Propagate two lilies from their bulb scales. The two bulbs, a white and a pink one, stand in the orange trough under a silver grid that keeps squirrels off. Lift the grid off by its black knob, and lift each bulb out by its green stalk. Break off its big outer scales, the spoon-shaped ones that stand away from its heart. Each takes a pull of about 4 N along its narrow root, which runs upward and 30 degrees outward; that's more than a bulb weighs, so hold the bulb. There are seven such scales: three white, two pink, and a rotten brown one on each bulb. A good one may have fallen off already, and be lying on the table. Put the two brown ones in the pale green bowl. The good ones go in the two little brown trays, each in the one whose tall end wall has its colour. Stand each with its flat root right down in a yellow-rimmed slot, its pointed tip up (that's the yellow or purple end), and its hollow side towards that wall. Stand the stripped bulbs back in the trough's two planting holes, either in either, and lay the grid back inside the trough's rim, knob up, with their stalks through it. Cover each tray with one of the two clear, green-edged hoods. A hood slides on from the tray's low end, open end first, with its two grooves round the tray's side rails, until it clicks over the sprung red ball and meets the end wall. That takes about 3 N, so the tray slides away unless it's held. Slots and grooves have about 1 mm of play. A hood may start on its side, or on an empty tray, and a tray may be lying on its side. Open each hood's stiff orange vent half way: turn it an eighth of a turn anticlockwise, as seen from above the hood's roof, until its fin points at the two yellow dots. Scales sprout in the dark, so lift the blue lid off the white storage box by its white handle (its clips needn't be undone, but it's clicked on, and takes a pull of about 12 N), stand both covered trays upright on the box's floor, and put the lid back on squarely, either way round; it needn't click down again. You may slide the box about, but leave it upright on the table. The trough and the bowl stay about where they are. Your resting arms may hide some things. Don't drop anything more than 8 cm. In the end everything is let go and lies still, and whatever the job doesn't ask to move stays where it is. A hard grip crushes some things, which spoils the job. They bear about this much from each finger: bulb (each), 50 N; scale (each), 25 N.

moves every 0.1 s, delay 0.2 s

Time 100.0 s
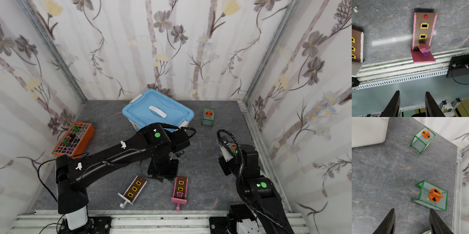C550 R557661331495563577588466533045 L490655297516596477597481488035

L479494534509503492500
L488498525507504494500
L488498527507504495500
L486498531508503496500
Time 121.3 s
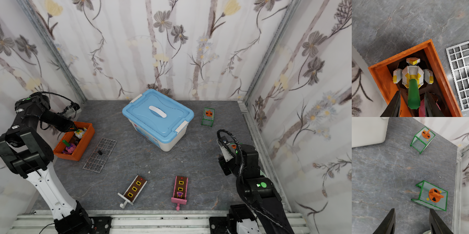C550 R557661331495563577588466533045 L362676372519595524583497445033

L502499504
L502502504
L502501503
L502498503501500501491
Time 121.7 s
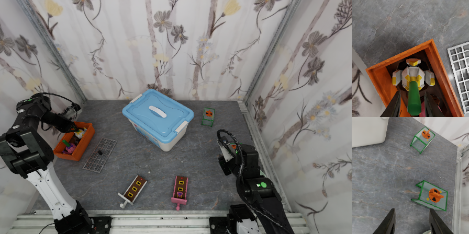C550 R557661331495563577588466533045 L362678372519595524583498444033

L502497503500499501491
L502497502500499501494
L502497501
L501497501
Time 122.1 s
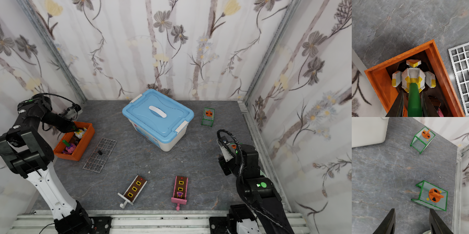C550 R557661331495563577588466533045 L362678372519595525583498444025

L500497501
L499497500500500501493
L498497500500500501493
L498497500
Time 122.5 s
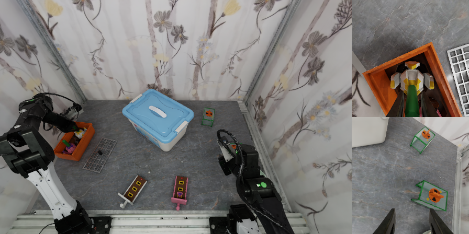C550 R557661331495563577588466533045 L363678373519595524583498445021

L498497500
L498497500
L499498500
L500499499500500500490
